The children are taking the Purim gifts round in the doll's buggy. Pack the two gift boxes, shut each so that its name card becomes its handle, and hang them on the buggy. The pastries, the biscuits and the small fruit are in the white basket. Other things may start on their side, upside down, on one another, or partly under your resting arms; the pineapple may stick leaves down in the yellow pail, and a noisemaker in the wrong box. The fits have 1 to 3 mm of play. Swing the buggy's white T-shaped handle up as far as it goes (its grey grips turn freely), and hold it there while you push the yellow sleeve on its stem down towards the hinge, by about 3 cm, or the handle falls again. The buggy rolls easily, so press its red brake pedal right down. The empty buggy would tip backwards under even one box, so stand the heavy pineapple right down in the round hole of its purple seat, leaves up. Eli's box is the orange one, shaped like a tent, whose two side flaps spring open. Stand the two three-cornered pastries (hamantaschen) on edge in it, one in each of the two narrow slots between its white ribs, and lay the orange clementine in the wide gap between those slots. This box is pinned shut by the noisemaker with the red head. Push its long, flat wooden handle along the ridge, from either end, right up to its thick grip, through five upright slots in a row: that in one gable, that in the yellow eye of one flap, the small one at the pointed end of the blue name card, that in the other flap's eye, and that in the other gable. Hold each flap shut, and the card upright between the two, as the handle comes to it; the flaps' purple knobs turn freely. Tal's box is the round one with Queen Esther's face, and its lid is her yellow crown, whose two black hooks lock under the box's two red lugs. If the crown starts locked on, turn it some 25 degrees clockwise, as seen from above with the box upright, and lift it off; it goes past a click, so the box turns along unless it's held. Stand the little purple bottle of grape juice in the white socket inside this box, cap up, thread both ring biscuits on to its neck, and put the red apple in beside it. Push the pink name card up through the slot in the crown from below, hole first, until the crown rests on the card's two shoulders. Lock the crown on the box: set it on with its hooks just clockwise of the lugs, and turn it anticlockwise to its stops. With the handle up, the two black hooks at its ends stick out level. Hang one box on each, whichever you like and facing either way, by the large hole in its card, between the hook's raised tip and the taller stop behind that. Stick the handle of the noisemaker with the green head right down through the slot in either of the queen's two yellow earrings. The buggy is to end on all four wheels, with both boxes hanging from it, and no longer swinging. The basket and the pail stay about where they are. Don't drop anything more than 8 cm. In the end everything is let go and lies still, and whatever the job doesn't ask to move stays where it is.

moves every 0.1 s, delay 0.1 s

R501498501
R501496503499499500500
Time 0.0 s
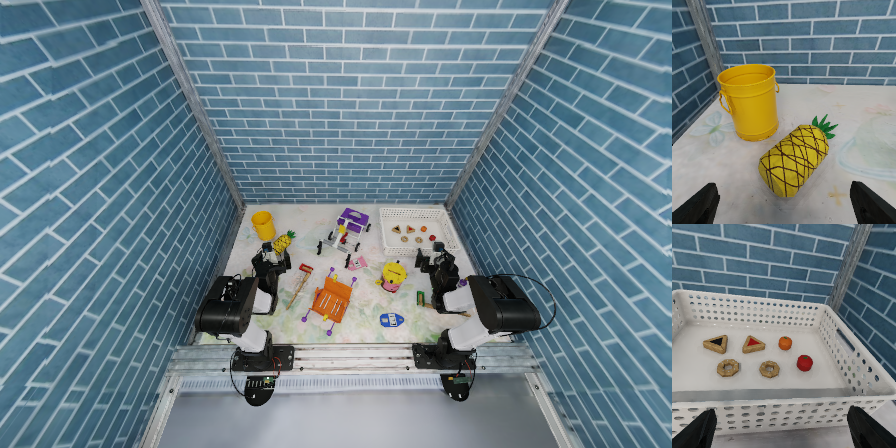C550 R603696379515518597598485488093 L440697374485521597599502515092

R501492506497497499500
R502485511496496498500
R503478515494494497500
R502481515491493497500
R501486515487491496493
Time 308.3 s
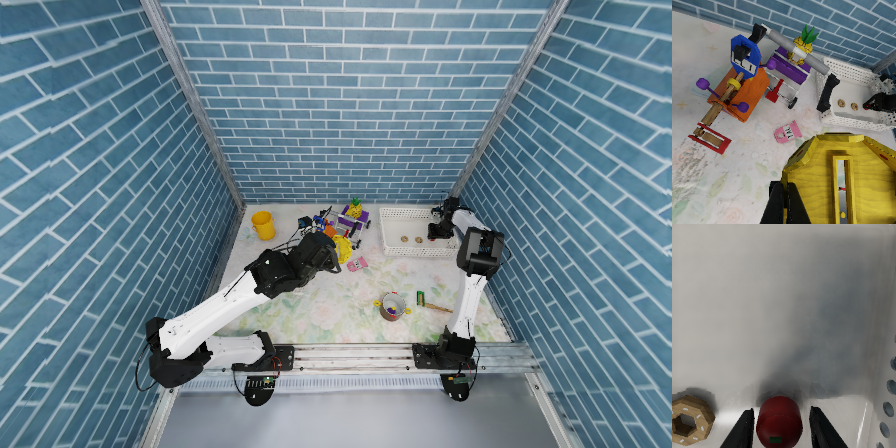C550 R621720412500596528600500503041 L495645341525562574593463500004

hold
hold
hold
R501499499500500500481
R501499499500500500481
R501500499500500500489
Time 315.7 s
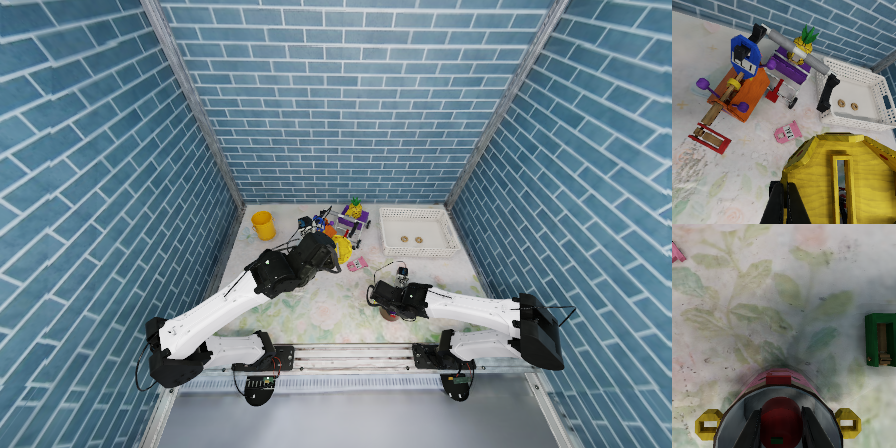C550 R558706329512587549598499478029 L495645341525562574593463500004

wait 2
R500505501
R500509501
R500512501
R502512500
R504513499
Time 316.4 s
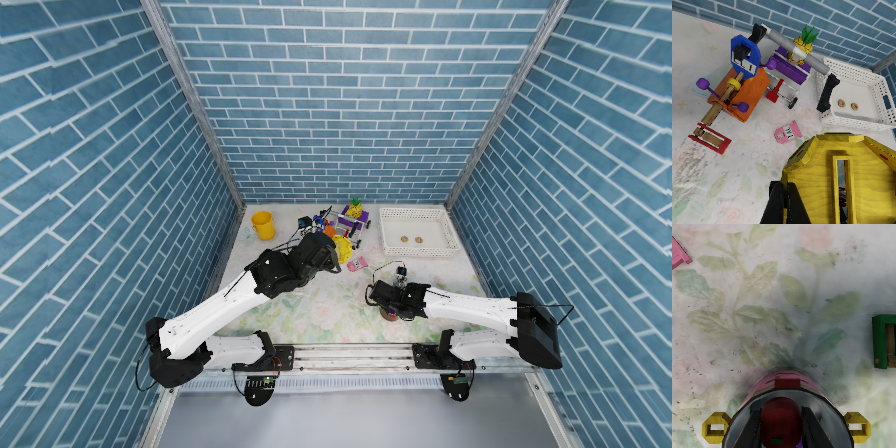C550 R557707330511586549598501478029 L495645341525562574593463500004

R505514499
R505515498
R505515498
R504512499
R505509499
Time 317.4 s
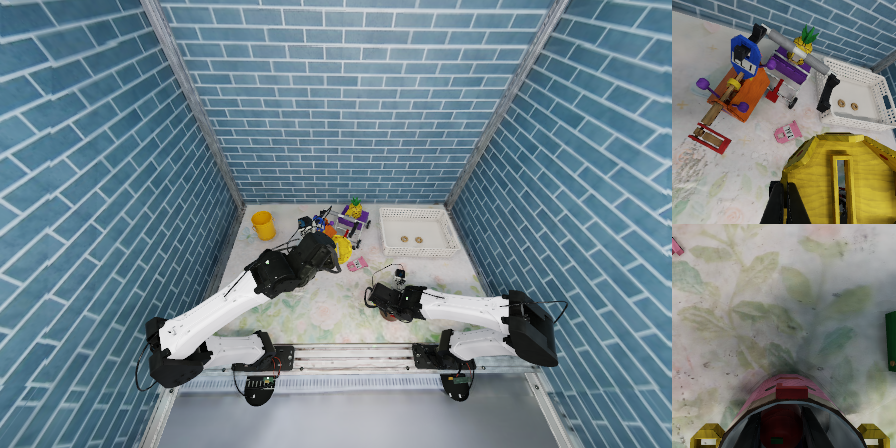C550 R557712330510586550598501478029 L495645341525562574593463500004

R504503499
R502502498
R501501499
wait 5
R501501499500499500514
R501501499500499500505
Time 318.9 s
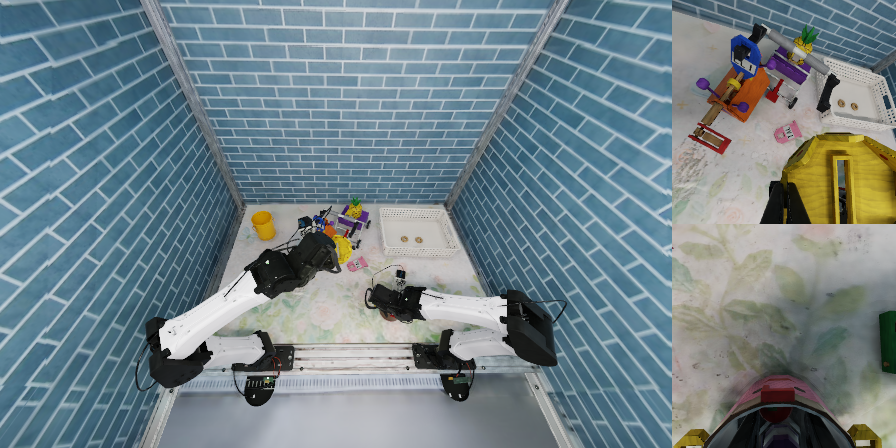C550 R558712330513586549598498478034 L495645341525562574593463500004

R497491495
R496489495
R496488495
R495486496500501503500
R495486497500502503500
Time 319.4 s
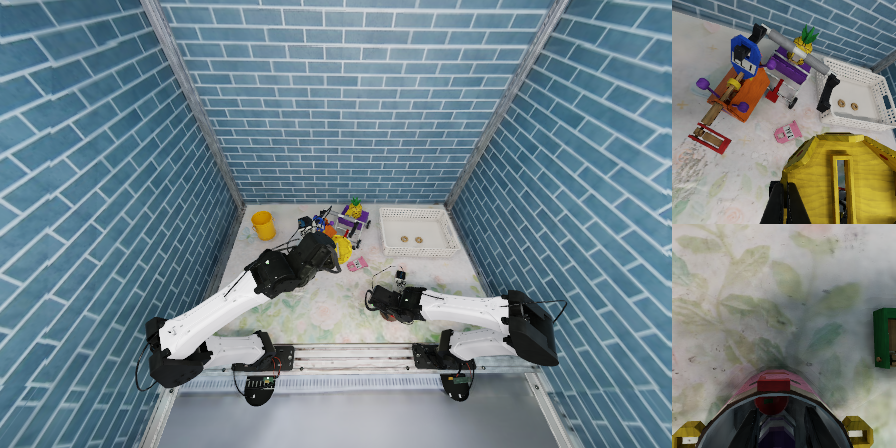C550 R559712328514586549598496479033 L495645341525562574593463500004

R495483498500502504500
R496482499500502504500
R496481499500502504500
R497481500500502504500
R497481500500502503500
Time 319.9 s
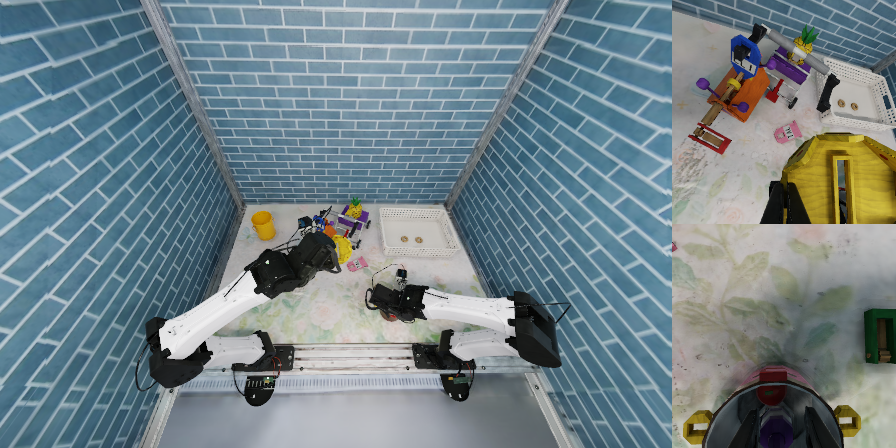C550 R559708328514587548598496479033 L495645341525562574593463500004

R498481499500502503500
R498480499500502503500
R498480499500502504500
R500478503499503504500
R503476506498503504500
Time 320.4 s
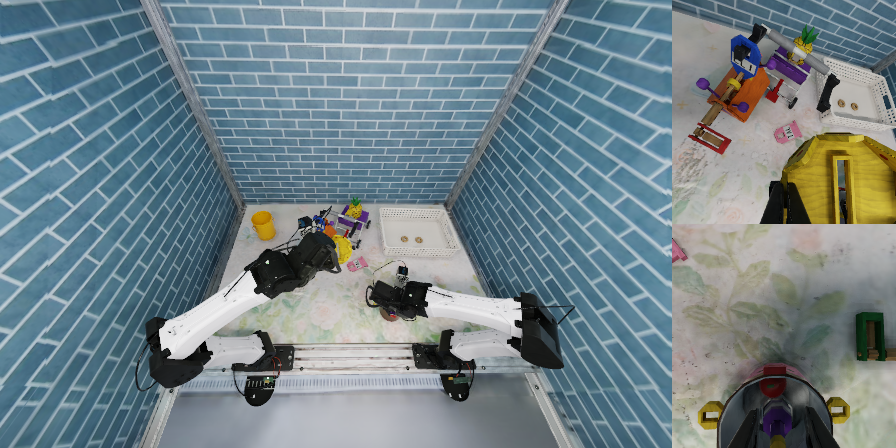C550 R559703328514587547598496478033 L495645341525562574593463500004

R512466519494506503500
R519459529491506503500
R520459534490505503506
R519468530489500501506
R515479523488497500500
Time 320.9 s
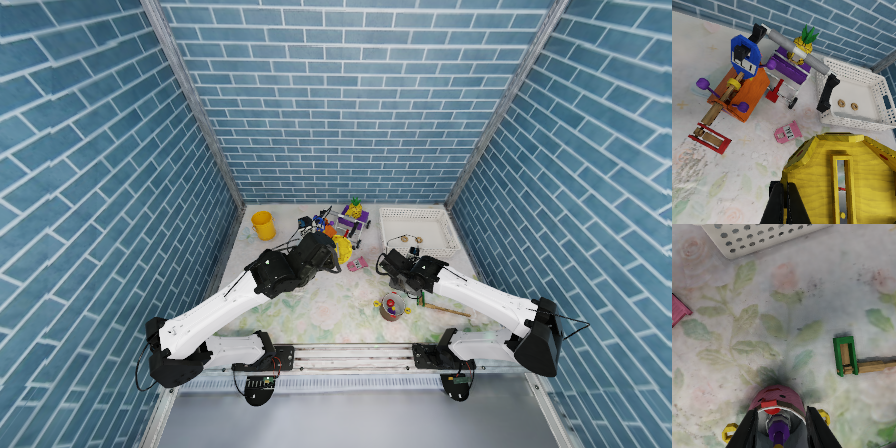C550 R565690340516590541594500465037 L495645341525562574593463500004

R513484526489495500500
R511485531491494502500
R509486533493493503500
R507489536495491504505
R505491538496490504505
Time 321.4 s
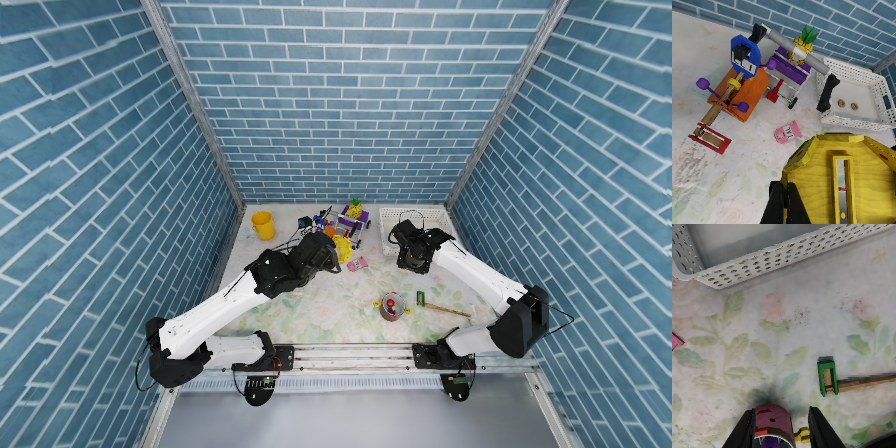C550 R572685353516594529593495465040 L495645341525562574593463500004

R505493539496490504500
R503495542497490504500
R503496543498489505500
R502497542499489505500
R503498542499489505500
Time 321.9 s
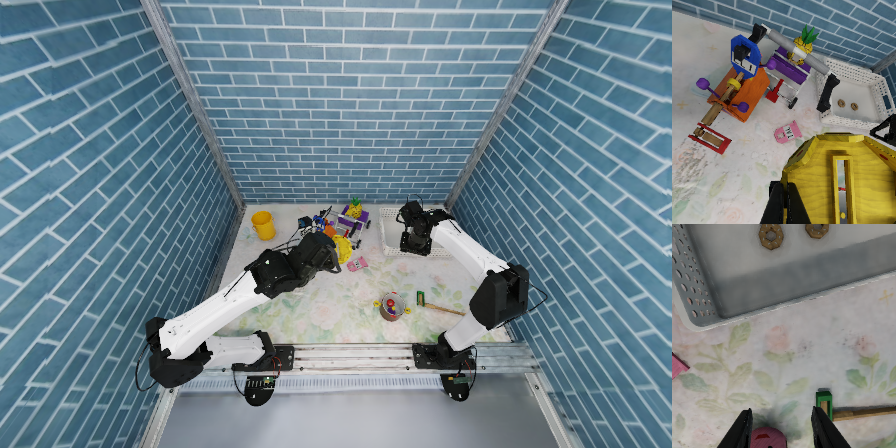C550 R576686369512596524596495472043 L495645341525562574593463500004

R503499543499488505500
R503500543499489505500
R504504542498489505506
R504507541498488505506
R503508538498488505500
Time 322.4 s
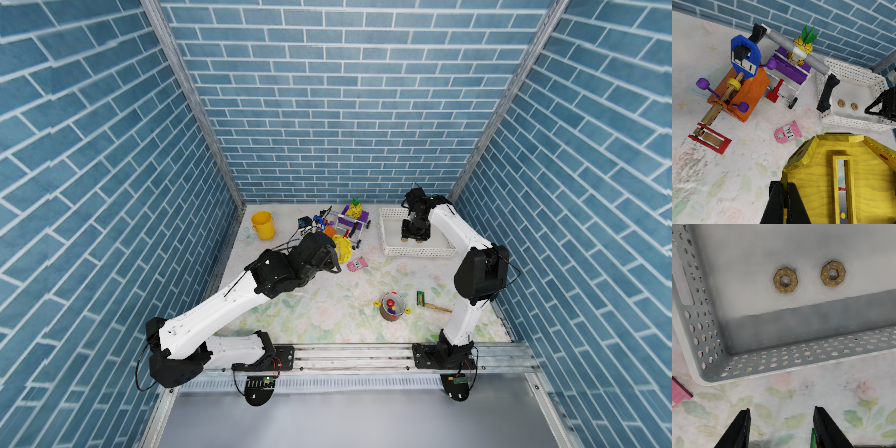C550 R580688386507597522598497482047 L495645341525562574593463500004

R505513536497488504500
R505516535496488504500
R506518532496489504500
R506522525496490503507
R505522517496491502507
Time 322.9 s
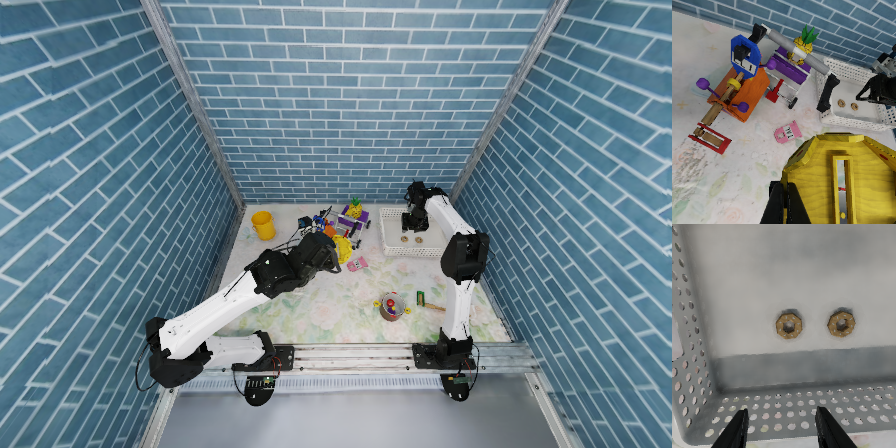C550 R584696401503598517600498494050 L495645341525562574593463500004

R503519514496491502500
R501516513497492502500
R501511511498494503500
R501509508499496503500
R500506507499497503500
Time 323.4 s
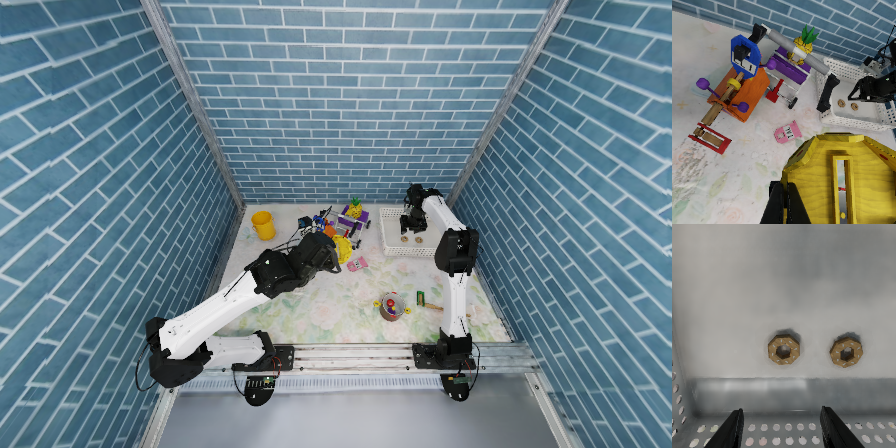C550 R586705406502599512600497502055 L495645341525562574593463500004

R500506508500497502500
R499506508500497502500
R499506507499497502500
R500506507499498502500
R500505507500498503500
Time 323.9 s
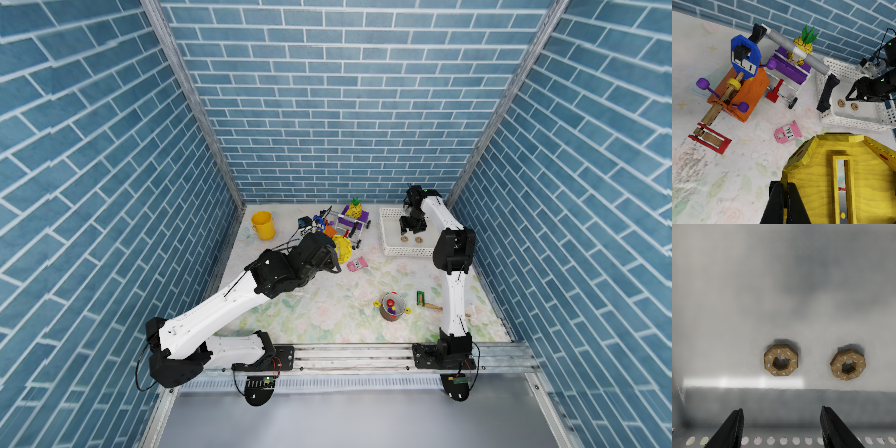C550 R587708408502599510600497505055 L495645341525562574593463500004

R500503503
R499500503
R498499503
R497499503
R497499503
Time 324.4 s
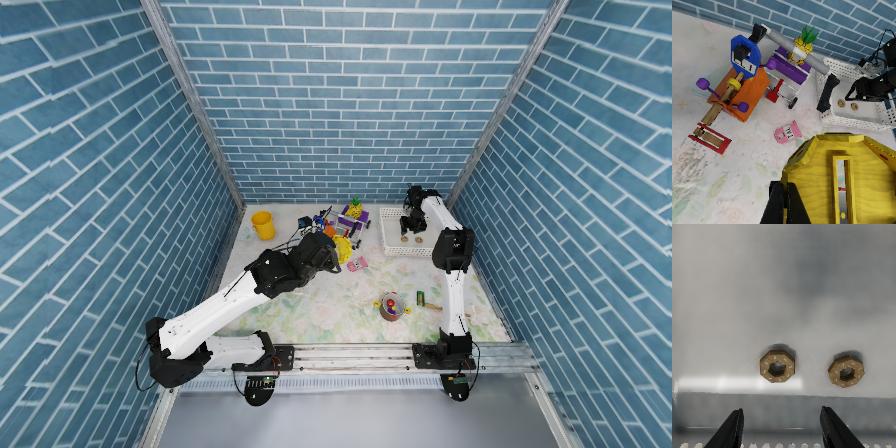C550 R588709408502600510600497507055 L495645341525562574593463500004

R497499503
R497499502
R498500501
hold
hold
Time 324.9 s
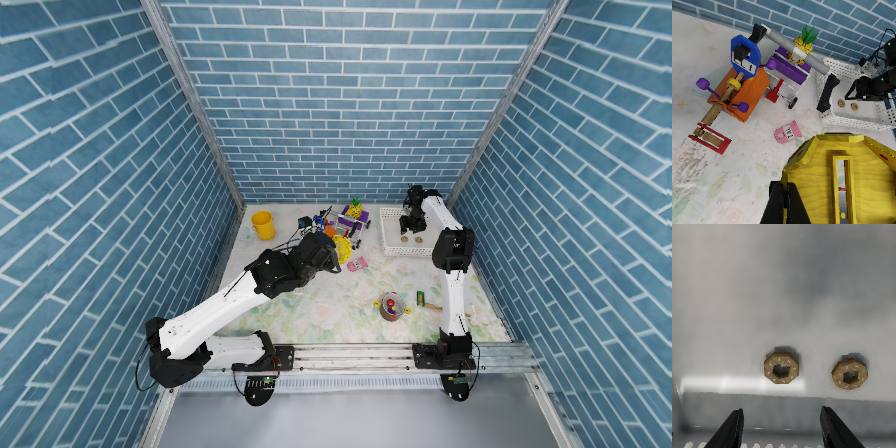C550 R587709409500600510600500507055 L495645341525562574593463500004

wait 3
R501508501
R501516502
R501516502
R501520502
R500519503
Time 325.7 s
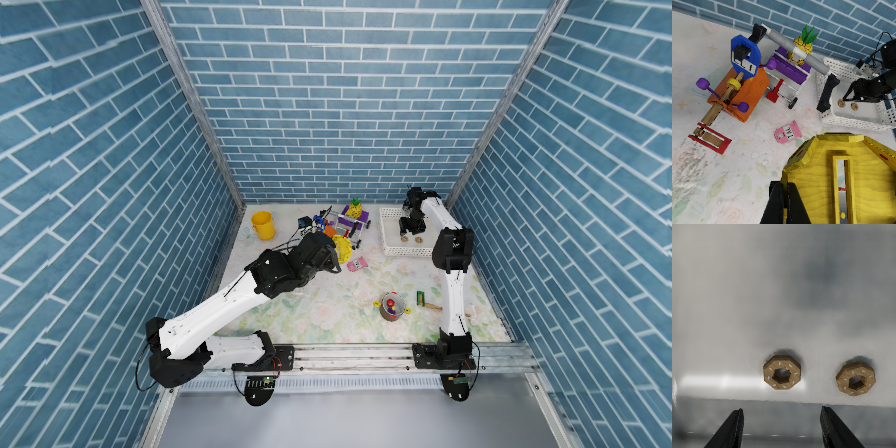C550 R587712409499600509600500507055 L495645341525562574593463500004

R500520502
R500518502
R500516503
R500515503
R500515502
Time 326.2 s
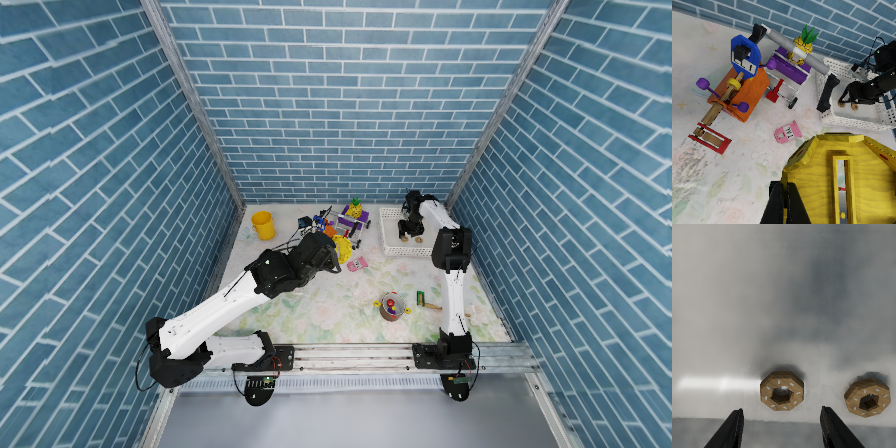C550 R587717409499600509600500507055 L495645341525562574593463500004

R500515501
R500514500
R500511500
R500509499
R500507499
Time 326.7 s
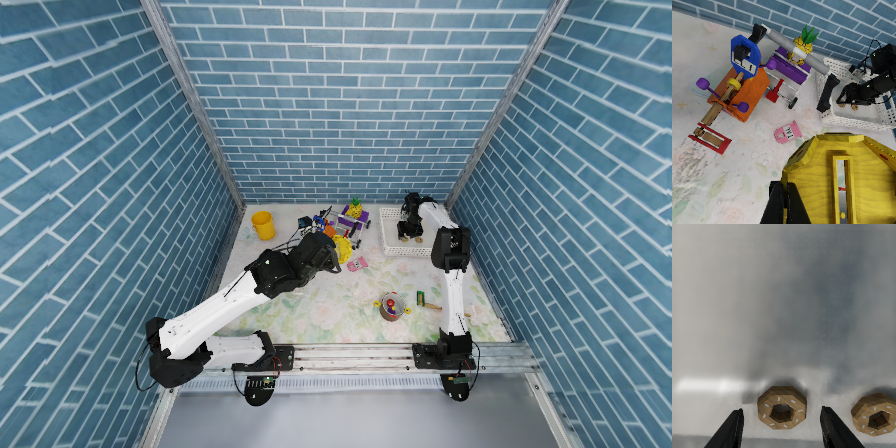C550 R587720410499600510600500507055 L495645341525562574593463500004

R500506499
R500505499
R500505499
R500505498
R500504498
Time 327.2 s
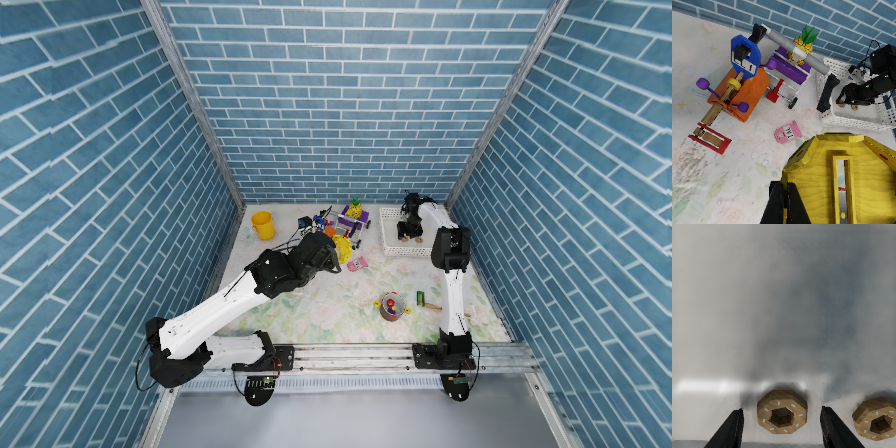C550 R587721410499600510600500507055 L495645341525562574593463500004

hold
hold
hold
R500499500500499499468
R500499500500499499468
